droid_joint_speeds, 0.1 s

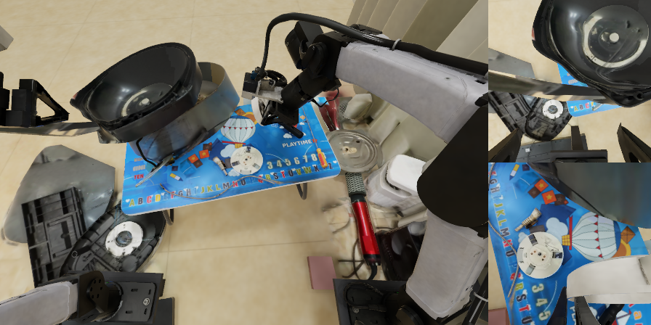R joints 24 124 110 -58 -29 -56, 413 -35 123, 5 56 -83, 100 -9 0, 6. L joints 13 78 98 -85 7 12, 273 351 299, 45 -1 -89, -1 -100 1, 92. Camera 63 2 542, 47 3 -88, 3 -100 -2

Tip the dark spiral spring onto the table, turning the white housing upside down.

[-0.03, -0.10, -0.50, 0.85, -0.39, 0.77, 1.00, 0.00, 0.00, 0.00, 0.00, 0.00, 0.00, 0.00]
